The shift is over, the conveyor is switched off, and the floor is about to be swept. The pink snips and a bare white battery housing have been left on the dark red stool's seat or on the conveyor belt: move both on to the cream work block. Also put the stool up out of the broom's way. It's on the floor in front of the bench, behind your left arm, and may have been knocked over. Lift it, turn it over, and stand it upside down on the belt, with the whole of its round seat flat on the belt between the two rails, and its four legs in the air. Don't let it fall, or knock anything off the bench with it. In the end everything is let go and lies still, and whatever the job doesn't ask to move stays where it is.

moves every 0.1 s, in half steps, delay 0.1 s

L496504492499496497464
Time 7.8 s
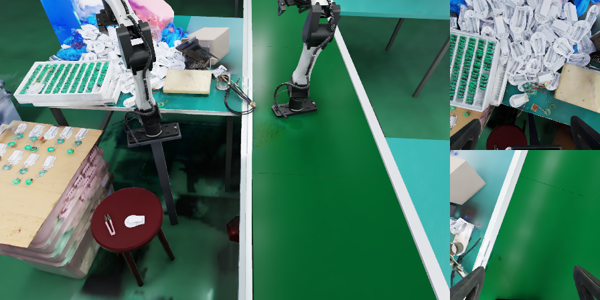C549 R571643566486588546596500528094 L400644520489588546596498528095

L492510487499490496464
L483522469499480491482
L475530452498468487500
L471530438501458484500
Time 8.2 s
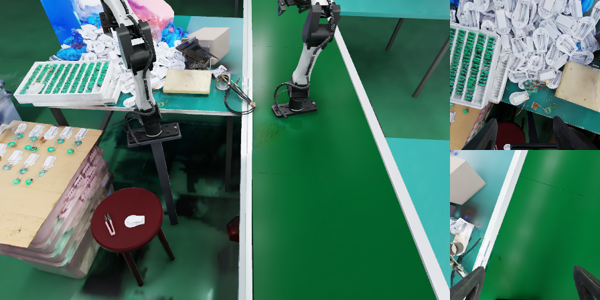C549 R571643566486588546596500528094 L398647517489590542595497532059

L473526435504454482500
L475530433506452481500
L477534434507452479500
L480538437507452479500
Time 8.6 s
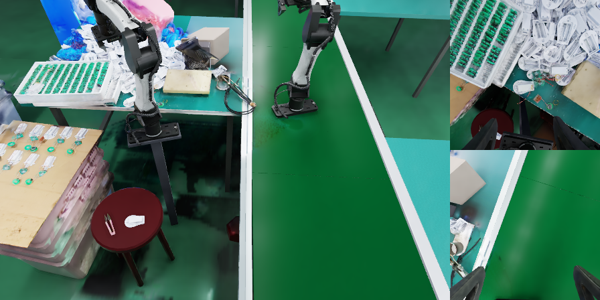C549 R571643566486588546596500528094 L391654506486592536583491554059

L480538439507450479500
L482538439506450481500
L482538439506450481500
L484540440508452482500
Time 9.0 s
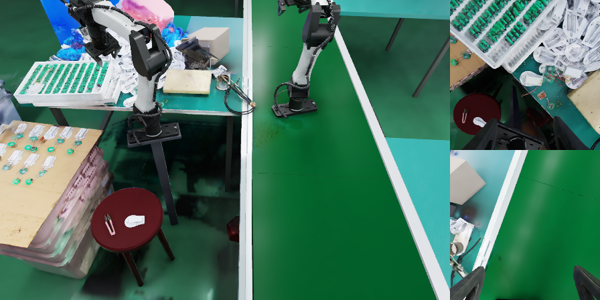C549 R571643566486588546596500528094 L386662495487594531564484575059

L484540440507452483500
L485542441507452483500
L487542443507452485500
L487544441507450485500
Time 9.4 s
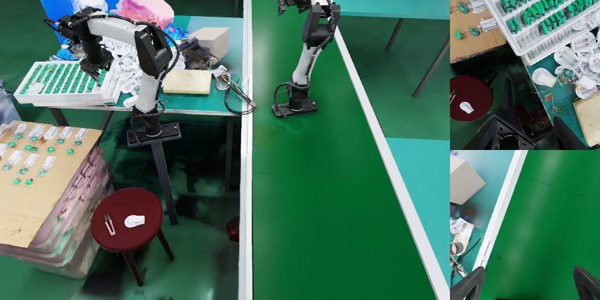C549 R571643566486588546596500528094 L382671483488596527540480589059

L487544441507450485500
L487544441507450485500
L487546443507450485500
L489550444507450485500
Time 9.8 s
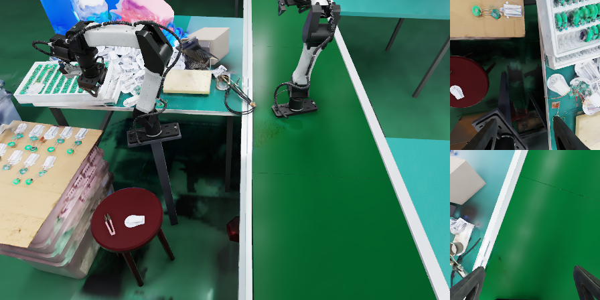C549 R571643566486588546596500528094 L379679472489597523513478597059

L489556442507450483500
L489558442505450483500
L489560442505450483500
L493540464506466487500
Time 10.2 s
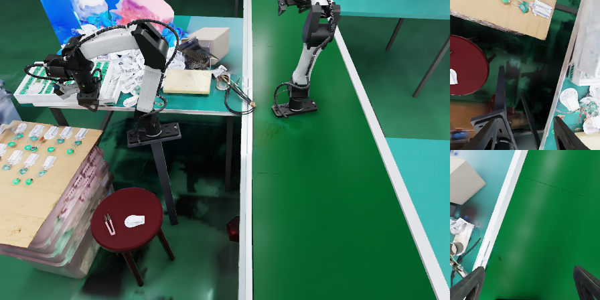C549 R571643566486588546596500528094 L377688461490597521486478596059

L494542460506464489500
L494546454506460489500
L500542462506466489500
L500546460504464487500
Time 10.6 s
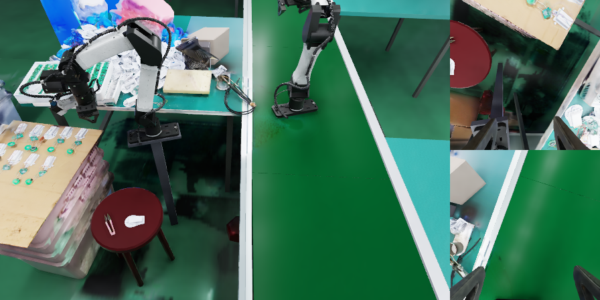C549 R571643566486588546596500528094 L375696452492598520464478591059

L498550455504462487500
L502542461504466489500
L503550457504462487500
L505552453502460488500
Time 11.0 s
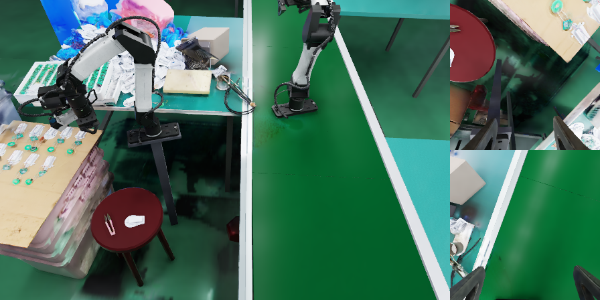C549 R571643566486588546596500528094 L374702446492598520449479584059

L505546459502464488500
L508552456502462486500
L506554449502460488500
L508548456502464488500
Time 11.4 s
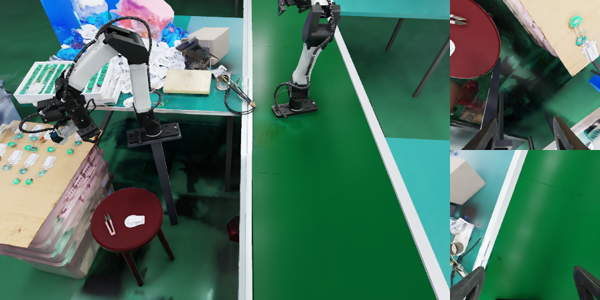C549 R571643566486588546596500528094 L373710438493598520434480572059

L510554455500462485500
L509556452500460487500
L512550457500464487500
L515556452500460487500
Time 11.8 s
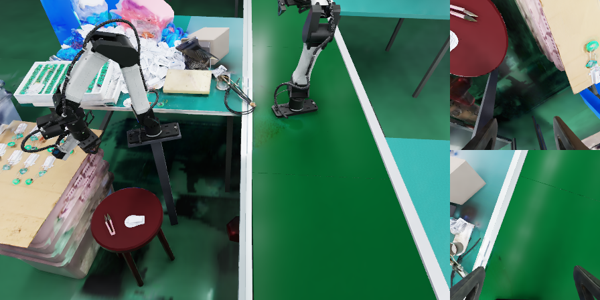C549 R571643566486588546596500528094 L373718431493598519421483558059

L514558450500458487500
L516552457500464487500
L517558455500462485500
L513560452500458487500
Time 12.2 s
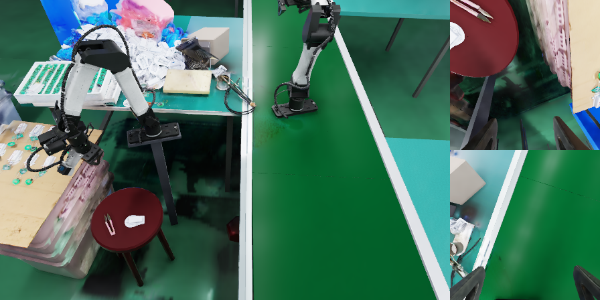C549 R571643566486588546596500528094 L373725424494598518412486545059

L514552456500462487500
L512554449499460489500
L508554444497458491500
L504548447497462491500
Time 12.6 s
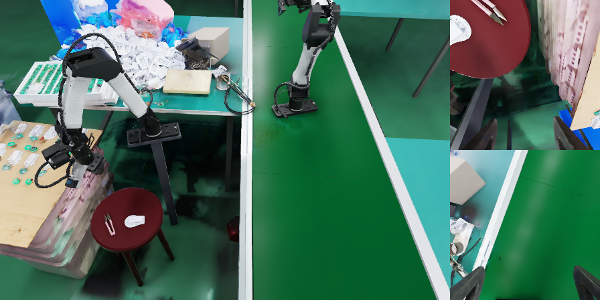C549 R571643566486588546596500528094 L375736418495598519404490526059

L504552442497460491500
L501554439496458492500
L503548444496462492500
L509554444496460492500
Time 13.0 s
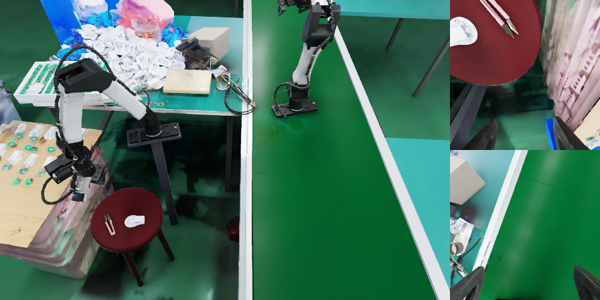C549 R571643566486588546596500528094 L375744411495598518401493511059

L510558442494456492500
L508552448496462492500
L511558447497458491500
L512560443497456491500
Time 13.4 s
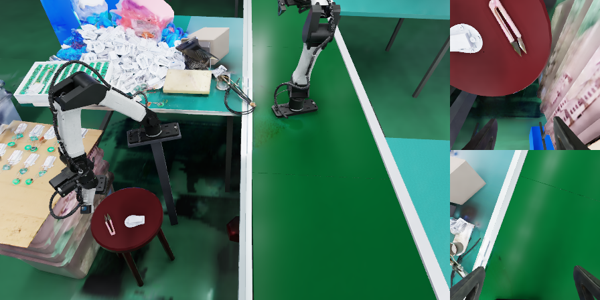C549 R571643566486588546596500528094 L376752404494599515400495492059

L511552451497462491500
L517556453497460491500
L516554457497462491500
L515548461496466492500
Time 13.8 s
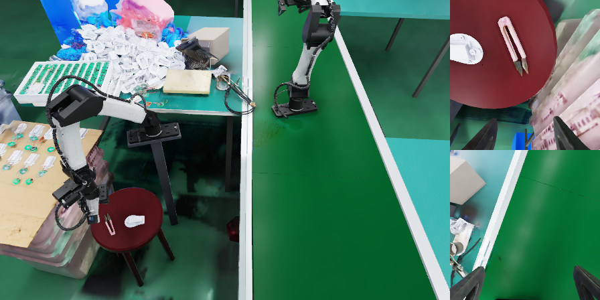C549 R571643566486588546596500528094 L377762397493599512404497473059

L518544464498468493500
L518538470498472493500
L514536469499474491500
L516532476499478491500
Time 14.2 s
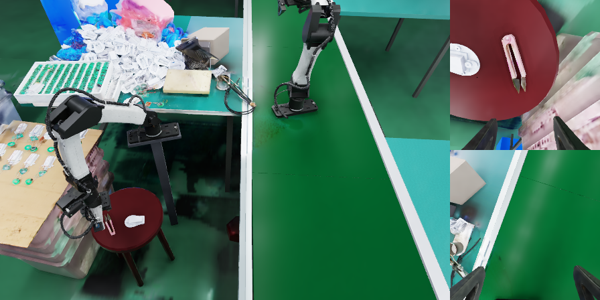C549 R571643566486588546596500528094 L378767392492599510408497462059

L516528482501480492500
L519524487501482492500
L519524487502482492500
L519524487502484492500
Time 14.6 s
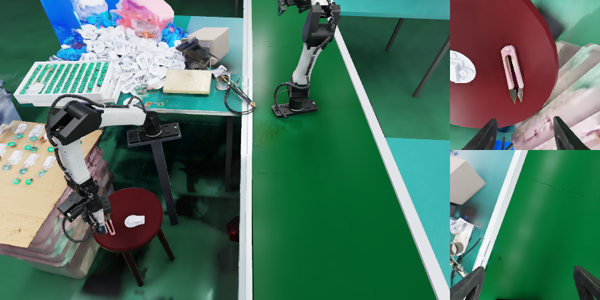C549 R571643566486588546596500528094 L378771390492599508411497455059

L518520489502486492500
L517518493502488492500
L518518495502488492500
L518516497502490492500
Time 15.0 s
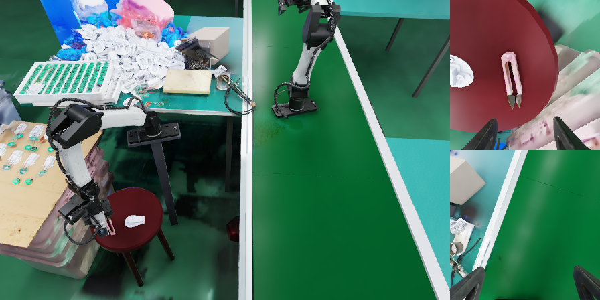C549 R571643566486588546596500528094 L378772388492599508413496452059

L518514497502492492500
L517510499502492492500
L517510499502494492500
L517510499503494490500
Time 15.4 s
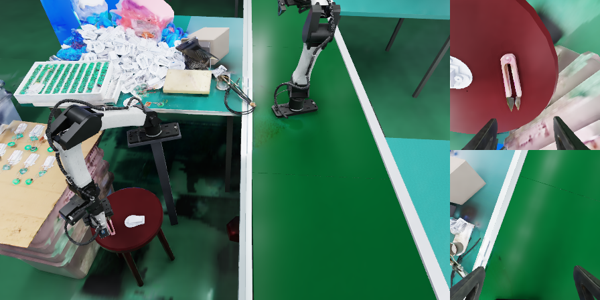C549 R571643566486588546596500528094 L378773388491599507413496450059

L516510501503494490500
L516508503504496493500
L516504509504496493500
L513502511506498496500
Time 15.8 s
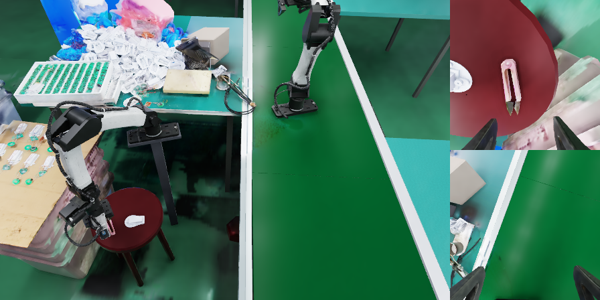C549 R571643566486588546596500528094 L379774387493600506414497448059

L508500509
L504500508
L501500504
hold
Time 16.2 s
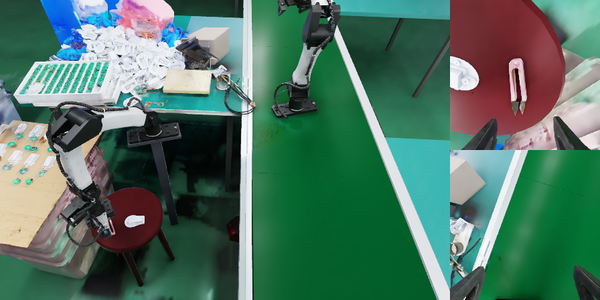C549 R571643566486588546596500528094 L380774388495600508415500448059

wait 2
L503506499
L504510499
L507514498
L506516496
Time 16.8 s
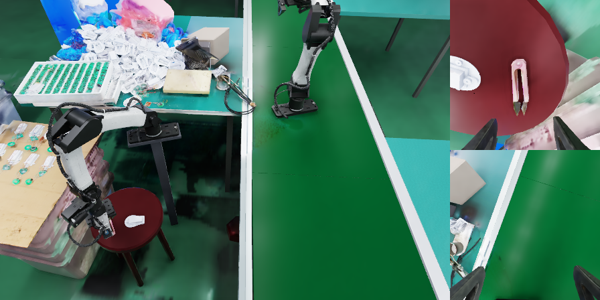C549 R571643566486588546596500528094 L382776388496599510415501447059

L503516490497500501500
L500516487
L500514485494500504500
L500514485494500504500
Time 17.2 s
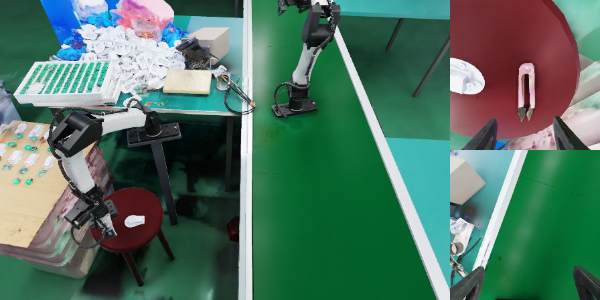C549 R571643566486588546596500528094 L383778389496599511416503446059

L500516485492500504500
L500516485492502504500
L499516485492502504500
L499516483492502504500
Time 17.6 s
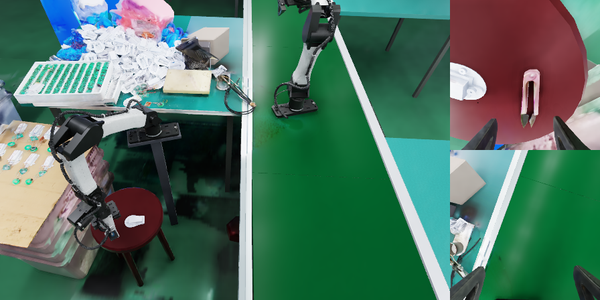C549 R571643566486588546596500528094 L384780389496599511417503445059

L497516482492502504500
L495518482492504504500
L495516484492504504500
L495516484492504504500
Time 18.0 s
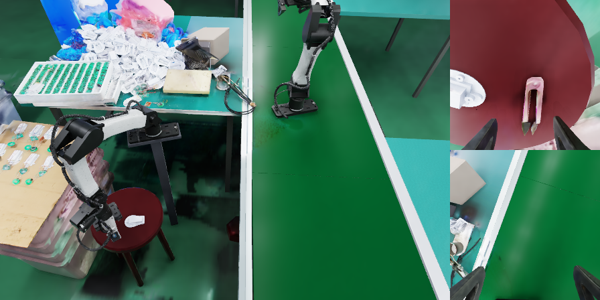C549 R571643566486588546596500528094 L385783389496599511417503444059

L494516486492504504500
L494516486492504504500
L492516485492504504500
L492516485492504504500
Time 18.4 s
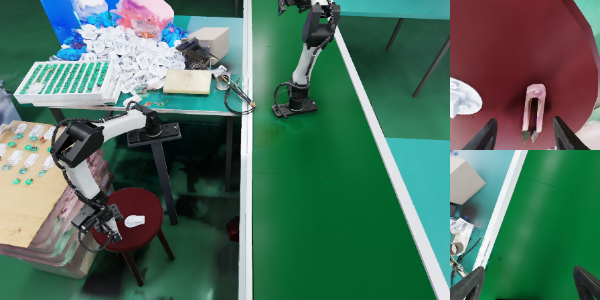C549 R571643566486588546596500528094 L385786389496599511417503444059

L492514485492504504500
L492516485492504504500
L494516486492504504500
L494516486494504504500
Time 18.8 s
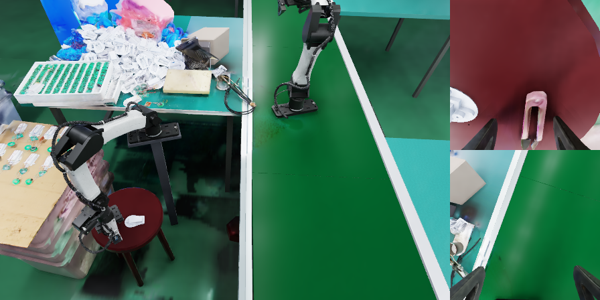C549 R571643566486588546596500528094 L385788388496599511417503444059

L494518487494504504500
L500500500500500500500
L500500500
hold
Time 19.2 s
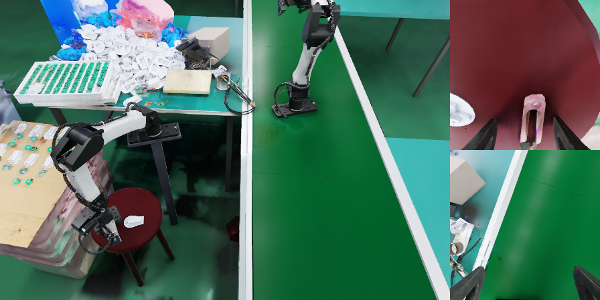C549 R571643566486588546596500528094 L384788388495599511417502444059

L502498501
hold
hold
L500498500
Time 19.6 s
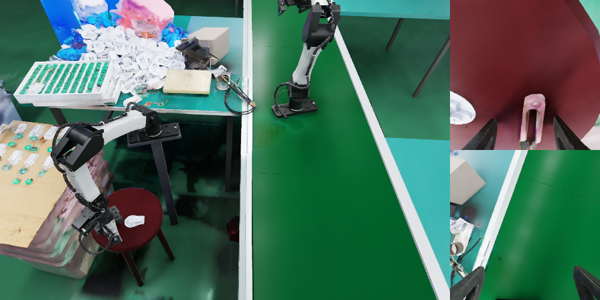C549 R571643566486588546596500528094 L385788388496599512417503444059

hold
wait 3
L498498499497502501460
L498498499497502501460
L500498500497502501461
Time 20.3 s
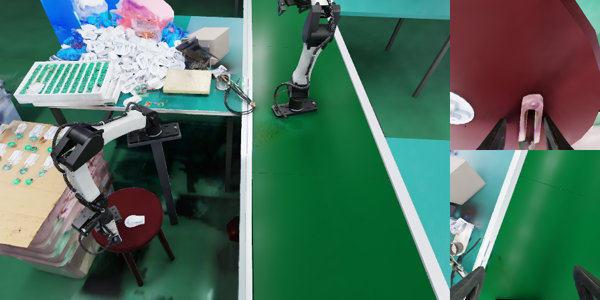C549 R571643566486588546596500528094 L385788388496599512417503444031

L500498500497502501479
L500498500497502501480
L500498500497502501480
L500498500498500499480
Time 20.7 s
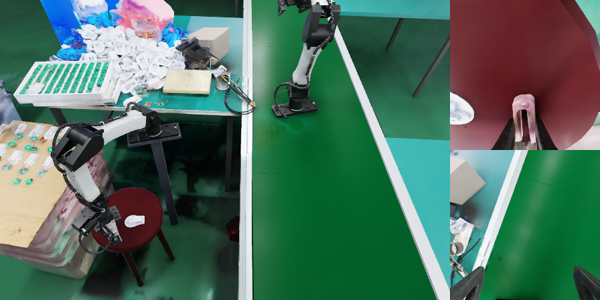C549 R571643566486588546596500528094 L385788388496599511417503444021

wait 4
L500484500
L500470500
L498434508500506500490
L493400510500508500490
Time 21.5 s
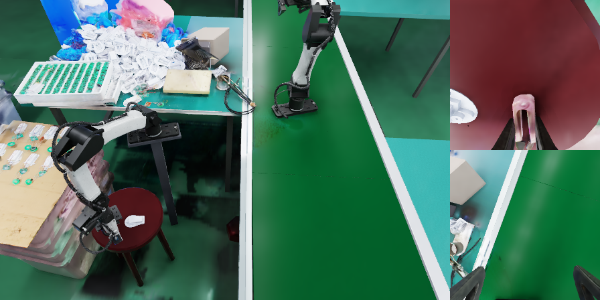C549 R571643566486588546596500528094 L386788390496599512417504444021

L479366514500518500490
L473350525502528501490
L475352553507538498490
L487360580513542494490
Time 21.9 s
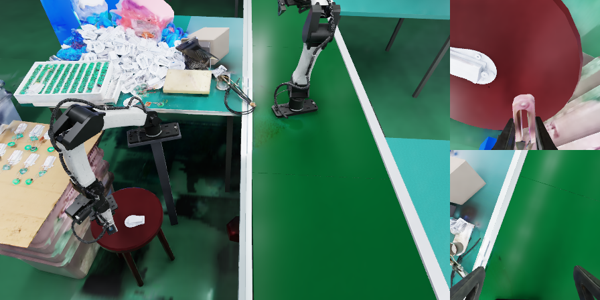C549 R571643566486588546596500528094 L383767393497599511413503452021

L495364593516544490490
L500364597516546490490
L505362596515546492490
L509362597513546492490
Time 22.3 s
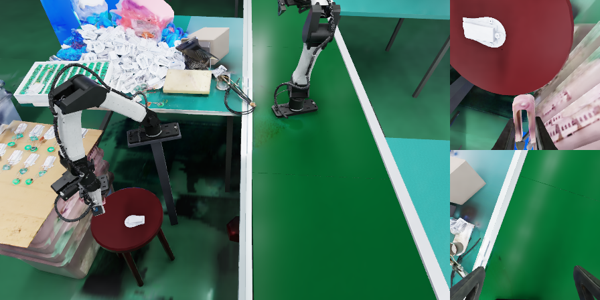C549 R571643566486588546596500528094 L381750404502599515405507469021

L513366603513546492490
L518368607513546492490
L525370611513546492490
L532372611513546492490
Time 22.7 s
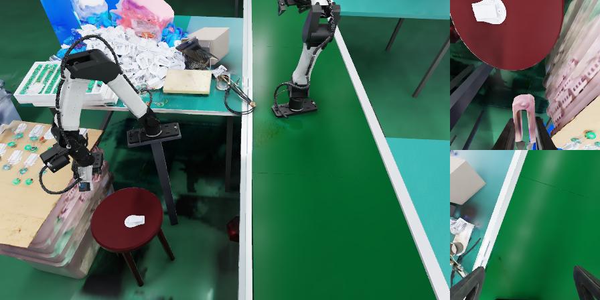C549 R571643566486588546596500528094 L379730417506599515401507492021

L537374615511546491490
L544378617511546491490
L552380620511546493490
L557382617511546493490
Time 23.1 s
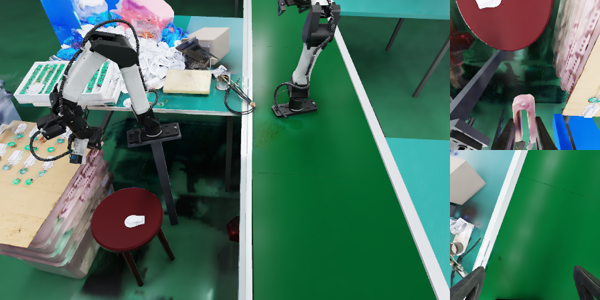C549 R571643566486588546596500528094 L381710435510599514402507520021

L563388617510548495490
L568392616510548495490
L563408604509544499490
L560422593509536499490
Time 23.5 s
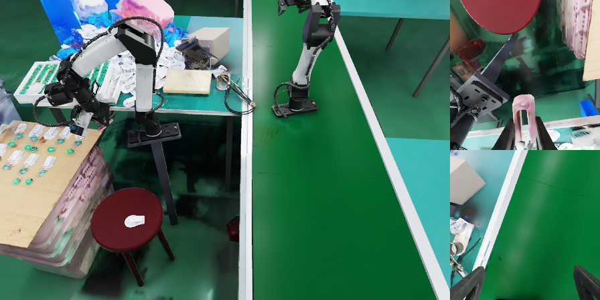C549 R571643566486588546596500528094 L388698450514598511411508545021

L555438583511528497490
L553446582511526499490
L553450584512526502490
L548456579511524504490
